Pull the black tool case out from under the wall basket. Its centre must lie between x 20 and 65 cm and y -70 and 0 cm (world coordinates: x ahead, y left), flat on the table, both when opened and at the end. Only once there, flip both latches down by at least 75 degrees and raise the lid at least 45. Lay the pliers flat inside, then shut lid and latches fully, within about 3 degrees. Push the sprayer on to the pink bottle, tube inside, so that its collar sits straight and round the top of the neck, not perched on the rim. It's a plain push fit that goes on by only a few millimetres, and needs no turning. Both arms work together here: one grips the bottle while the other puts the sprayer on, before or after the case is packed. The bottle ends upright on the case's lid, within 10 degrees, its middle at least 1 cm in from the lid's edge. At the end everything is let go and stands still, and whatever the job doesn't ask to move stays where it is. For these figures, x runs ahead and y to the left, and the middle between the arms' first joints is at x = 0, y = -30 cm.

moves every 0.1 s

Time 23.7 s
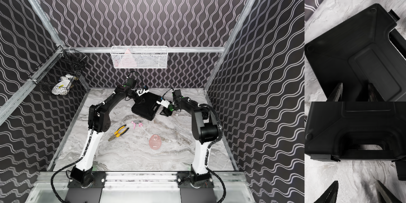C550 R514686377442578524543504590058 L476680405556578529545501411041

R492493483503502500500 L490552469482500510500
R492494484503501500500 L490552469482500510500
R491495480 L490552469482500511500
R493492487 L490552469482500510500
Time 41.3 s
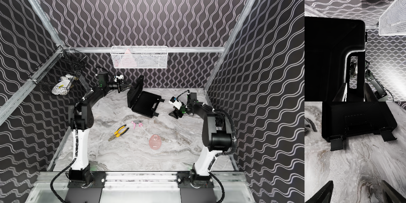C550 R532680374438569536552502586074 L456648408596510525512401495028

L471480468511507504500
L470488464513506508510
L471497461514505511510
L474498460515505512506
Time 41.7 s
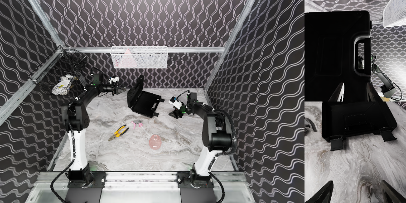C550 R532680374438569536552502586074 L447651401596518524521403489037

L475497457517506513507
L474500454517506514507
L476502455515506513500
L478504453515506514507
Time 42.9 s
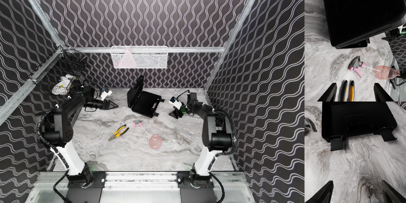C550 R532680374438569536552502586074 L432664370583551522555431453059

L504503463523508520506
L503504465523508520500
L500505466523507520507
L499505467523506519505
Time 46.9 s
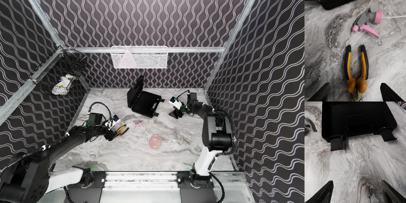C550 R532679374438569536552502586074 L432683338547578541565500424079

L502497499
L502497499
L503497499
L503497498
L502497499
L506511501
L510525504500499498500
L512532505
L508529506499498499500
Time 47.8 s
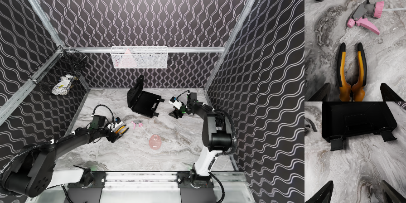C550 R532679374438569536552502586074 L434690337548579539565498424079

L504519508
L501514508503498499500
L500515504
L500511503
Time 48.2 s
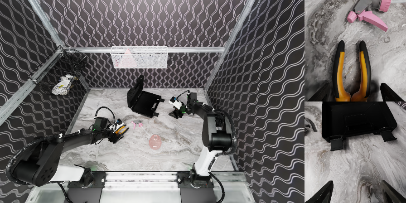C550 R532679374438569536552502586074 L435696338548578539566497425079

L500506502
L500501503501499500460
L499503500499499500460
L499503499499500501468
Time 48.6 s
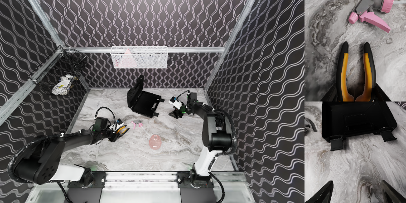C550 R532679374438569536552502586074 L435696339548577541566499425054

L500503499498500500477
L500503499498500500477
L499503499498500500477
L500503499
L500502499499500501490
L501502499
L500501500
L501485503501499500490
L502468506503498499490
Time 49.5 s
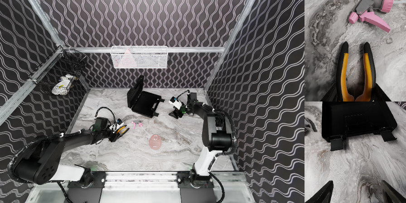C550 R532679374438569536552502586074 L435696338547578541567498425054

L503453509504497498490
L505439515507496497490
L513441521506494497490
L520449522503491497490
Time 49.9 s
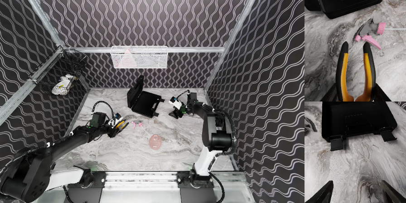C550 R532679374438569536552502586074 L438681343547575547569501428054

L527468526501489498490
L529481530500487498490
L529491535500486498490
L520492531502487498490
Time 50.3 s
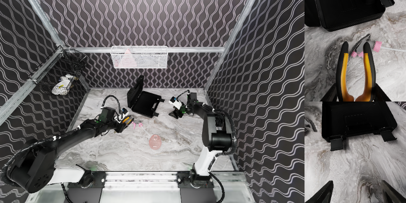C550 R532679374438569536552502586074 L447679347543577547575499434054

L523485535505487497490
L528479540507486497490
L535477545507486496490
L536480546506485497490
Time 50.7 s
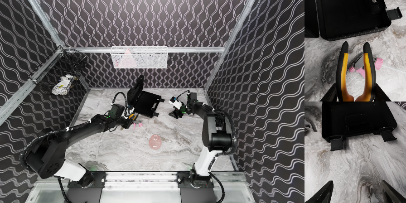C550 R532679374438569536552502586074 L456678355538578551581499441054

L533484546504484498490
L525487539503485499490
L522489539503486499490
L519490539503487499490
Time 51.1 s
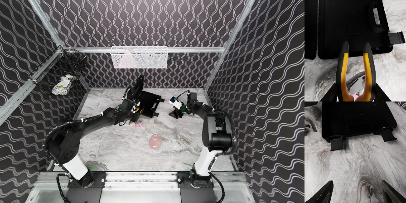C550 R532679374438569536552502586074 L466678365532577555587499451054

L519489541503488499490
L518489544503488499490
L515488545503489500490
L513489545503490500490
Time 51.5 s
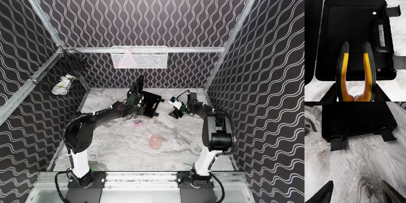C550 R532679374438569536552502586074 L473677377527577558591499459054

L509491546503490500490
L504493546502490500490
L502493548502490501490
L500493550502490501490
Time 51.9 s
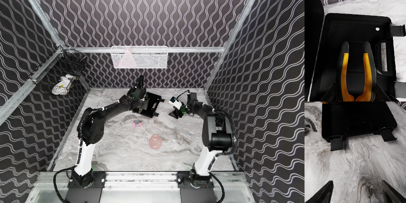C550 R532679374438569536552502586074 L478677390524576560594498465054

L500493551502490501490
L501494546502491501490
L501499542501492502490
L500506539500492502490
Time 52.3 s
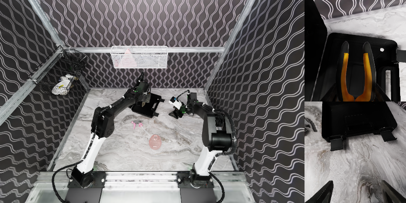C550 R532679374438569536552502586074 L483677405521575563596498471054

L497517527500493502490
L491528515500494502490
L486531502498495504490
L490523504500496502490
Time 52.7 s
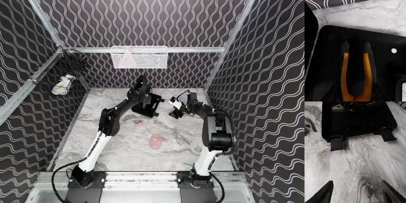C550 R532679374438569536552502586074 L482689406516580558597499474054

L493511509504497500490
L495510512505497499490
L495505512505497500519
L496495513506497499519
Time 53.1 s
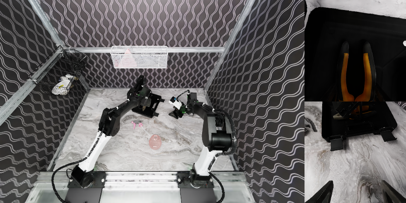C550 R532679374438569536552502586074 L482694406515580558597500474063

L497491514506497499516
L495494511504497500500
L494495508503497500500
L494496508503497501500
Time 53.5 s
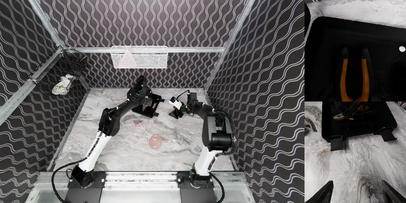C550 R532679374438569536552502586074 L482693407516579560597499475071

L493497507502498501500
L493498507502498501500
L493475506502498501500
L493453504
L490444490504501500494
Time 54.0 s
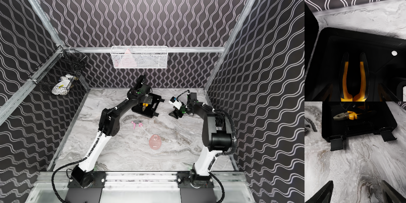C550 R532679374438569536552502586074 L483685408518576562597498475070

L486451472504503501494
L481476455501505502487
L489473461506506499491
L497472470510506496495
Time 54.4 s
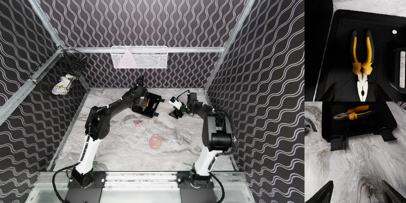C550 R532679374438569536552502586074 L475681393516580558596501472057

L498475472510506496491
L495479472509505496491
L492480475509504497495
L495479486508503497500
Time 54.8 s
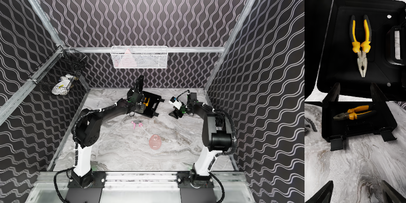C550 R532679374438569536552502586074 L471681382519578559595501469049

L498478490508502497491
L498480491507502498491
L495484487506502499495
L496484489506502499500
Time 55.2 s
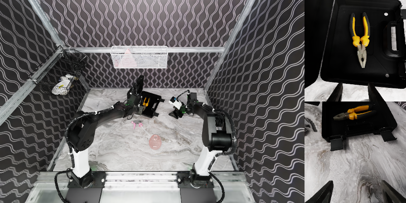C550 R532679374438569536552502586074 L469680377521577561594501467040

L497484492506502499500
L498484495505501499500
L497486495505501499500
L497486495505501500500
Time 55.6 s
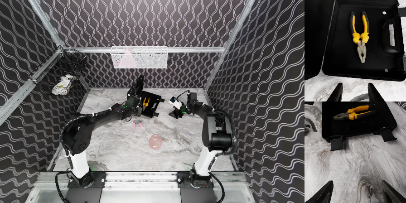C550 R532679374438569536552502586074 L468679374522576562594500466040

L497487494505501500500
L498486496505501500500
L499486499504501500500
L499486501504500500500
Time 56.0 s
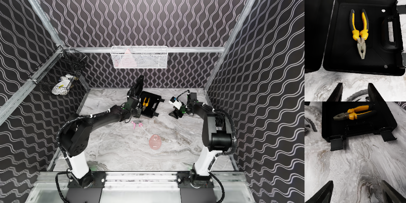C550 R532679374438569536552502586074 L467679372522575562594500466040

L499487502504500500500
L499487502504500500500
L499487502504500500500
L499487502504500500500
L499487502504500500500
L499489502504500500500
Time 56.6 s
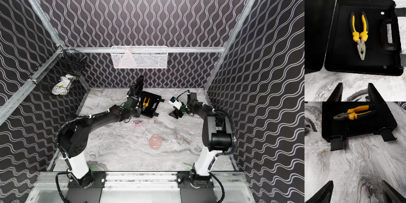C550 R532679374438569536552502586074 L467677373523574564594501466040

L499493502
hold
L499502500
L499503499
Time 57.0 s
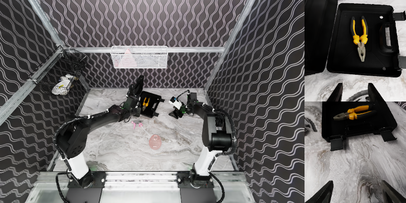C550 R532679374438569536552502586074 L467675373523572565594501466040

L500502499
hold
hold
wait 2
R501500501 L488499491498500496480
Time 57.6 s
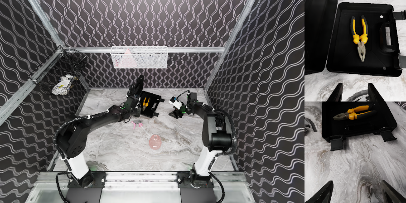C550 R532679374438569536552502586074 L467676372523573565594501466036

R501501502 L477497482497500491480
R501501503500500499500 L469494474496501487489
R501501503 L477491485498500488500
R501501502 L479489492498502484491
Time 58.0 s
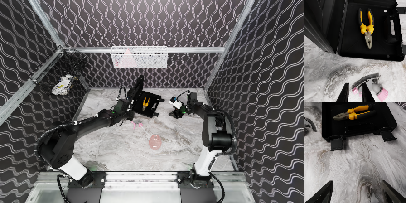C550 R532679374438569536552502585074 L457674365527572564594494467019

R501501502 L480491493496505480491
R501501502 L471496497494507476495
R501501502 L470494505494507474500
R501501502 L478492516495510472500
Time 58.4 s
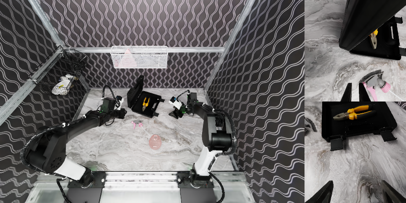C550 R532679374438569536552502586074 L445673366541568561591473469013

R501501501 L483492521495512472500
L495496515496511478500
L494496515496511478500
R500501500 L490494514496511476500
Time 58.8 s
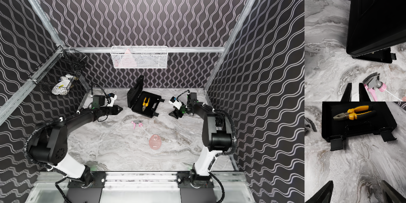C550 R532679374438569536552502586074 L439673371555561557583456467013

L486492521495511472500
L482493525494509470500
L492494525493510469500
L499494525493511468500
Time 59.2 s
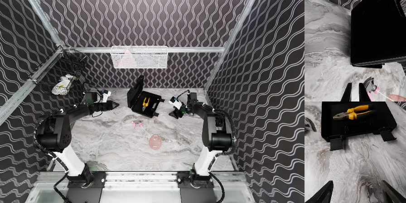C550 R533680374438569536552502586074 L432672381572546551566433466013

L506494529494511468500
L509495532494510468500
L518497533493510469500
L525497533493511471500
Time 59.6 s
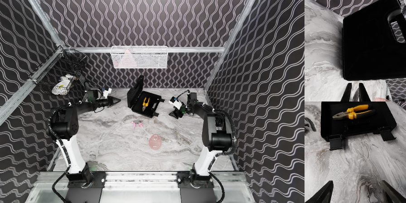C550 R533680374438570536552501585074 L435673392585527545544416467013

L523496524495510477500
L523496525495510477500
L522496529495509476500
L515498524496508480500
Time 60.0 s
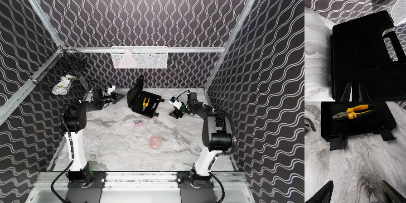C550 R533680374438570536552501585074 L442673402591510541524408469013

L515501524495506481500
L518498526495504481500
L515496522498503486500
L523498514497503490500
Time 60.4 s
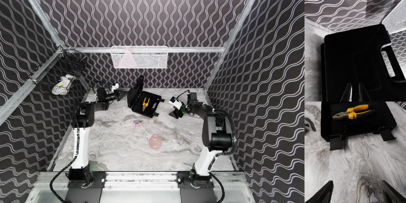C550 R533680374438570536552501585074 L448672410592496538508405471013

L528499509496502493500
L532490508501502499500
L534487505504501504500
L528497501506501511500
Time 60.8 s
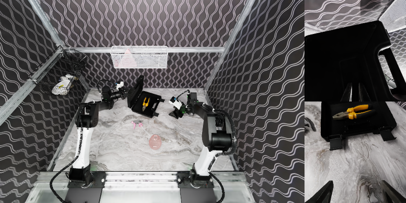C550 R533680374438570536552501585074 L459669412593494536506405468013

L521497499509501517500
L519493496513503521500
L523494492515505523500
L526499488515507524500
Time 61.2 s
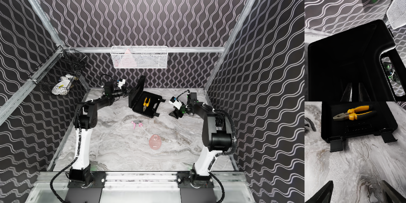C550 R533680374438570536552501585074 L461667413592508537524413458013

L528505484514508525500
L527509482512509525500
L525512482511509525500
L523517482510510525500
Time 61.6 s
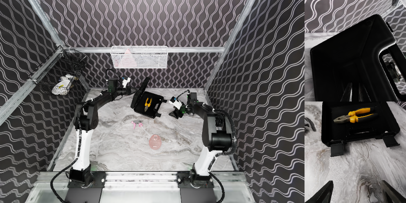C550 R533680374438570536552501585074 L467666412591524535541429443013

L522521481508509526500
L520530481506509526500
L519539481504509527500
L517542481503509527500
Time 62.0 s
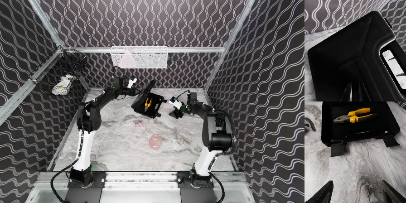C550 R533680374438570536552501585074 L473667410585541534552449432013

L514546482503509527500
L512549483502509527500
L511551484501509527500
R499505514502497503488 L509554485500508528500
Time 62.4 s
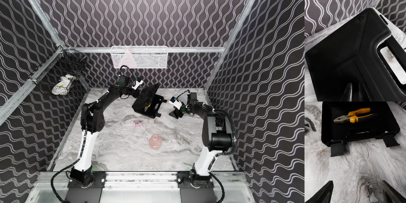C550 R533680375438570536552501585072 L478669408575556534556471423013

R497511528504495505488 L506555485500508528500
R494514533505493507480 L503555486500507528500
R492515528505492508486 L501553487499507527500
R490508522505492509479 L498551488499506526500
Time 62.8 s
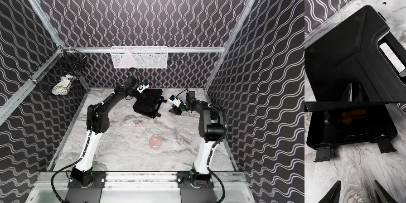C550 R532685384434566535548502588047 L481674406563570534555491417013

R489503521506491510486 L497548489499505525500
R490501518506492510480 L490554486493503521500
R492502514504493509487 L486556484489502516500
R493502509503494508493 L484557483486500512500
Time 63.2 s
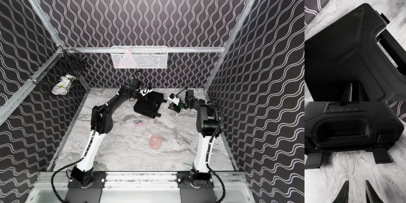C550 R530686390428560534543501590025 L482679404553578534553502415013

R494501507503494507500 L484555482485500510500
R495500503502495505500 L486549484486499508500
R495501503501496505487 L486552481485500508500
R495502503500496505487 L485554478483500509500
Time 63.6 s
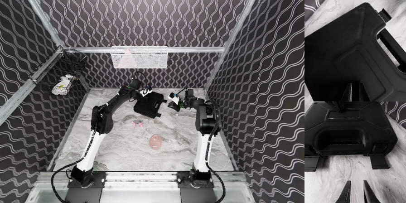C550 R529686393425557533540500592019 L482680404551579533552502415013

R495504503500496505492 L484556476482500509500
R496505502500496505500 L483558474481499509500
R496505501499497505500 L482560472480499509500
R496504501500497505500 L482562470479499510500
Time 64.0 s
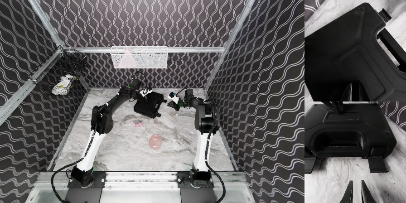C550 R528687395422554532538500593012 L482680404551579533552502415012

R497503500500497504500 L482562470479499510500
R497503500500497504500 L481564468478500510500
R497502500500498503500 L481564468478499510500
R498503499499498503500 L482564469478500510500
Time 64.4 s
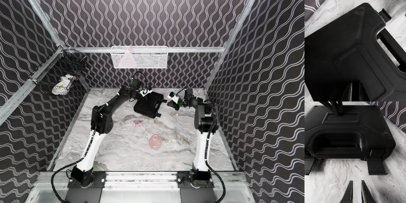C550 R528687396421553531537500593012 L482680404551579533552502415012

R498503497499498503500 L481564469478499510500
R498503497499498503500 L481564469478499510500
R498503496498498503500 L481563469478499510500
R498504496498499503500 L481564469478499510500
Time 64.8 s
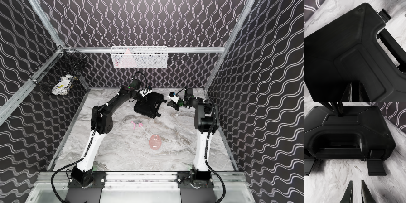C550 R528686396421553531536500593012 L482680404551579533552502415012

R499504497498499502500 L481564469478499510500
R499504497499499502500 L482563469478499510500
R499504497499499502500 L482564468478500510500
R499504497499499502500 L482563469478500510500
R499504497 L481564469478499510500
R499504497499499502500 L481563469478499510500
R499504497 L481563469478499510500
R500500500500500500500 L500500500500500500500
hold
L499503498
L497504499
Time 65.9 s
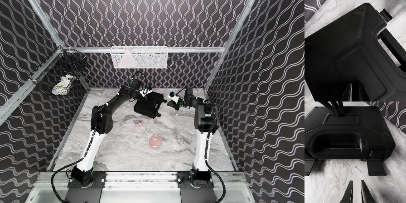C550 R528686396421552531536500593012 L482680404551579534553503415012

L497504499
L497504498
R506504506 L498504498
R519510517499501502500 L498504498
R525515521 L498504498
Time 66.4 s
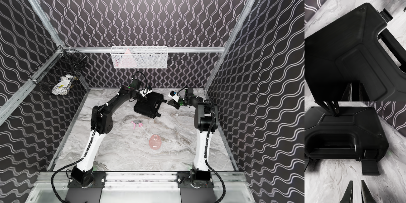C550 R531687400421552533537498593012 L481680404551579534553503415012

R520515512497500503500 L497504498
R507511499496499502500 L497504498
R497503493497498502500 L498504498
R491498494499497502500 L498504498
